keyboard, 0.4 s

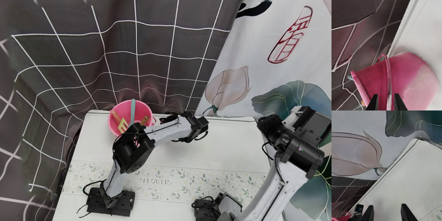R 356 564 307, 9 67 74, 64 53 -56, 34. L 0 766 422, -55 54 63, 15 81 -56, 21. Camera 913, 2 85 53, 100 -2 0

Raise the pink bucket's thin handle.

L> a3 f22 w6 k2 e1 j11 x1
